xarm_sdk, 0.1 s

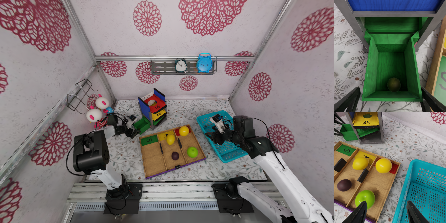R 262 -188 230, 59 49 -65, 64 -77 1, 60. L 392 299 61, 51 -54 -67, -73 -68 -1, 91. Camera -61 61 800, 64 0 -77, -1 -100 0
right.set_servo_cartesian([261.9, -187.7, 230.5, 179.3, -49.5, 40.5])
right.set_gripper_position(554)
left.set_servo_cartesian([392.4, 298.9, 61.2, -178.9, -48.1, -47.9])
left.set_gripper_position(842)

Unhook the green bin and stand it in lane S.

right.set_servo_cartesian([262.2, -186.7, 229.4, 179.4, -49.5, 40.5])
right.set_gripper_position(549)
left.set_servo_cartesian([396.5, 291.0, 50.6, -179.8, -48.1, -47.4])
left.set_gripper_position(850)
